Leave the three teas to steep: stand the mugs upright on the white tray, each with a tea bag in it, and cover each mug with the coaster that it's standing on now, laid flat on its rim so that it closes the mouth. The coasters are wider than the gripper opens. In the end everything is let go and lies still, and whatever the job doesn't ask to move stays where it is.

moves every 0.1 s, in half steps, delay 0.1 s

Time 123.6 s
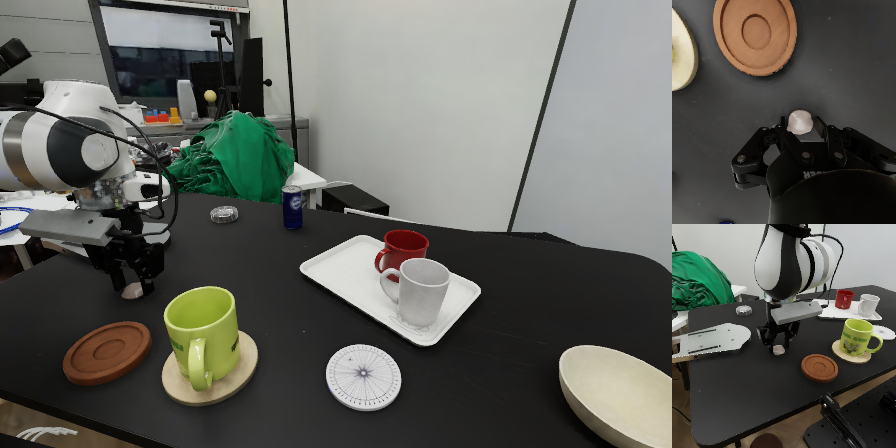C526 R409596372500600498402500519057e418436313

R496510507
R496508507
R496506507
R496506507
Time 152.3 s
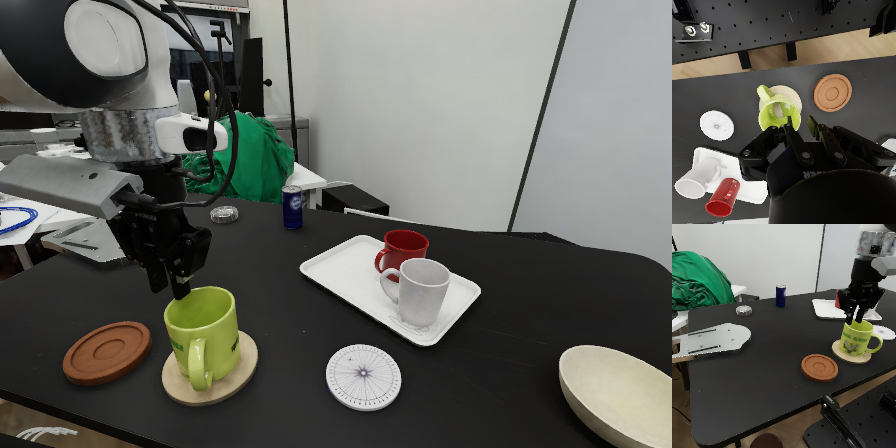C526 R448567334499600499407499537035e440410268

R504540513
R509538514
R510536515
R512534517503496497500
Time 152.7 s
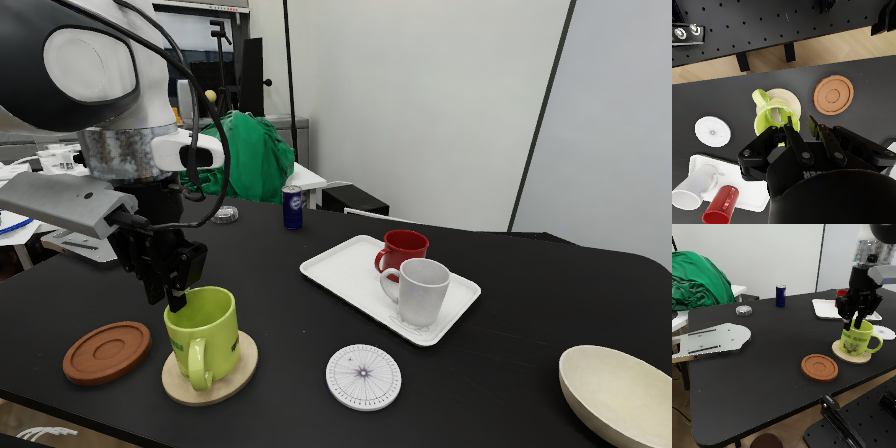C526 R447571334499600499408499538035e438411274

R513534518503496497500
R516534518501496496500
R517532517501496496500
R519526515501496496500
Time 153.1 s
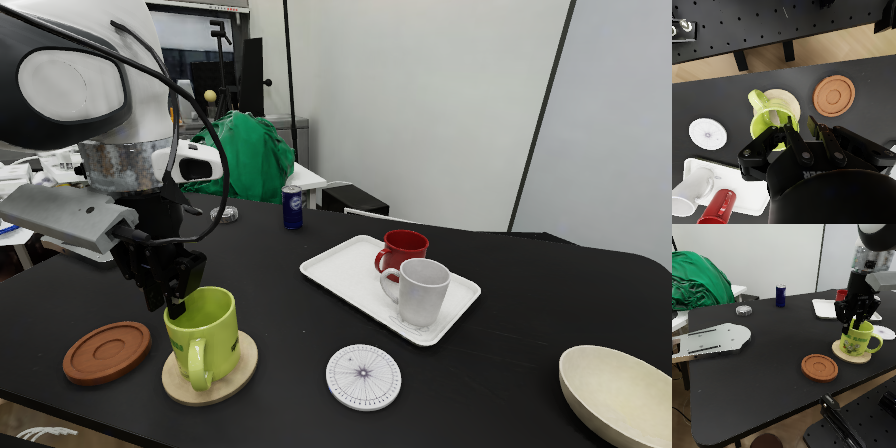C526 R446574334498600499408499538035e436412279

R519520515501496496500
R519516515
R517512517
R517512517
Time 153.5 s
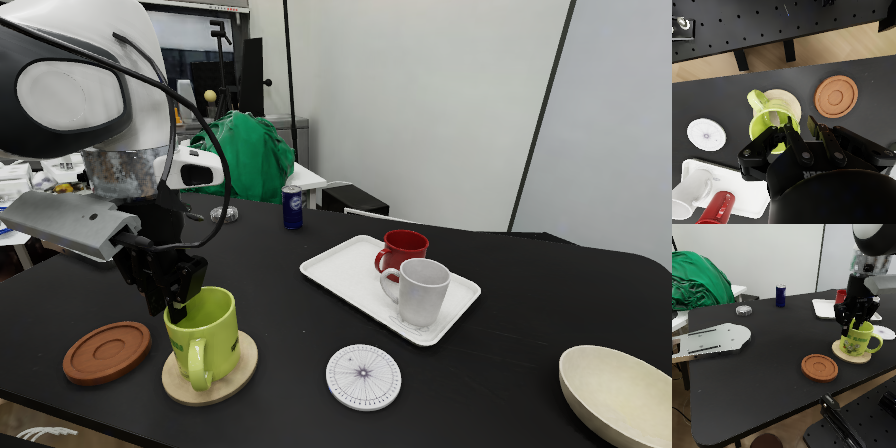C526 R447576334499600499407499538035e435413282

R516512512
R510510507
R506506503
hold
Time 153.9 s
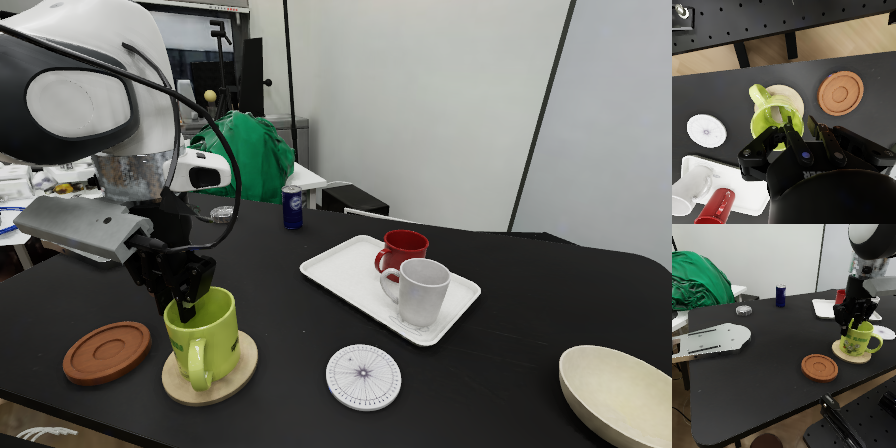C526 R449577336500600499407500537035e434414284

hold
R497496500
R497496500
R497496500
R497496500
R497496500
R497496500
R497496500
R497496500
R497496500
R499496499
R497498497
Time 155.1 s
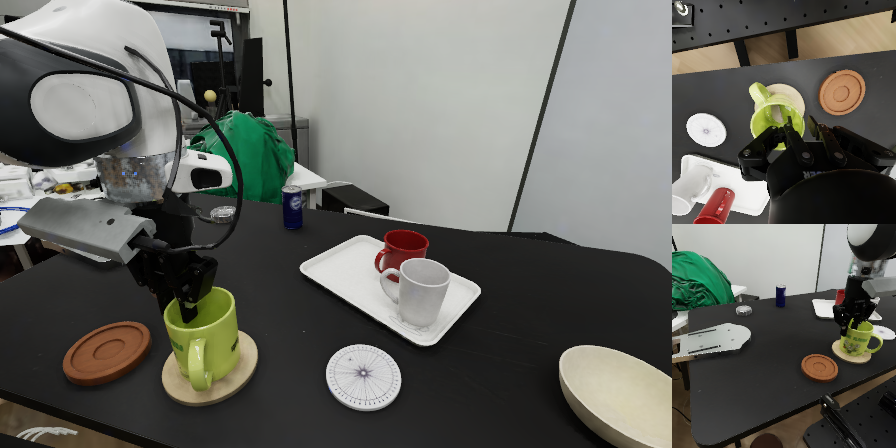C526 R449577336500600499407501536035e434414285

R499500496
R499500496
R499500496
R499500496
R499500496500500500466
R499500496500500500466
